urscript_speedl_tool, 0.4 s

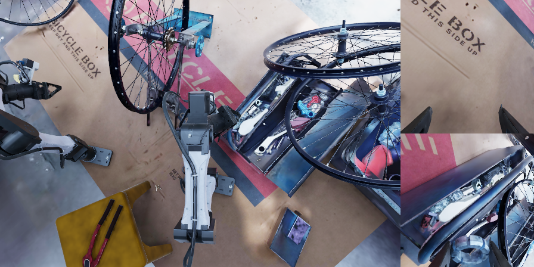R 18 778 193, 55 76 34, 66 -65 37, 41. L -710 881 372, 38 81 44, 92 -29 -25, 79. Camera 1013, -11 98 18, 99 11 0

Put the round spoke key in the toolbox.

speedl(in_tool([-0.265, -0.024, 0.071, 0.88, -0.26, -0.05]), a=5) # right
rq_move(255) # right
speedl(in_tool([-0.039, -0.209, 0.015, 0.26, -0.25, 0.24]), a=5) # left
rq_move(33) # left
